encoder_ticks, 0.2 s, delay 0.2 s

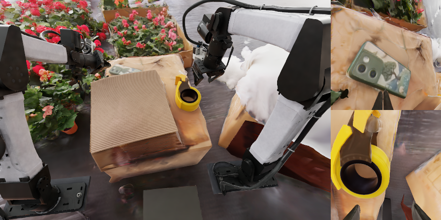R joints 14 106 90 -70 0 0, 348 -224 368, 6 2 -100, 23 -97 -1, 58. L joints -4 127 85 -4 31 -28, 548 184 306, 57 -55 -61, -3 -76 65, 0. Camera -77 -1 790, 57 -11 -82, -11 -99 5
2206,3250,3067,1247,2052,2052,58,2004,3489,3016,2005,2400,1724,0

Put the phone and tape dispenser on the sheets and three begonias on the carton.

2206,3250,3067,1247,2052,2052,58,2021,3577,2987,2093,2402,1740,0
